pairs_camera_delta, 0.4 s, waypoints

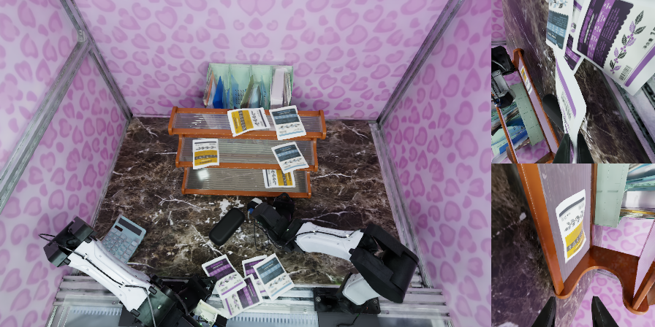R 134 127 953, 19 -45 87, 8 -88 -47, 34. L -99 351 812, 53 -12 84, -46 79 41, 5. Camera 973, -1 -53 -85

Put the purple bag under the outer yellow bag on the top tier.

R: rotation rx=+0.0 ry=+0.0 rz=+0.1 grip=-1 | L: position x=+1 y=-6 z=-7 rotation rx=+0.3 ry=+0.5 rz=-1.1 grip=-5
